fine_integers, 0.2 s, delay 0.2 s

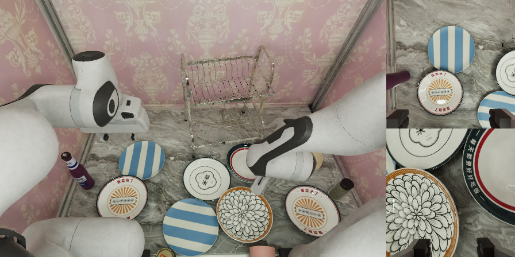R 257 -182 97, -20 16 -97, 74 -62 -26, 44. L 321 302 303, -4 0 -100, 0 -100 0, 78. Camera -122 68 871, 64 0 -77, 0 -100 -1
25738,-18221,9702,-26292,-12312,1583,4400,32097,30183,30348,-31389,-22,660,7796

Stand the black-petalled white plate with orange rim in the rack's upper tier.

25970,-18116,9665,-26276,-12327,1606,4573,32096,30183,30347,-31389,-21,661,7796
